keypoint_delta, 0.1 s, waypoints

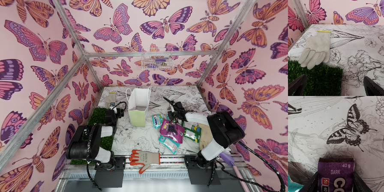R 249 783 421, -10 85 51, 98 0 19, 52. L -256 708 432, -13 39 91, 99 6 12, 93. Camera 797, -1 77 63, 100 1 0

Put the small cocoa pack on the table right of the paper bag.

R502503499506502500495501499
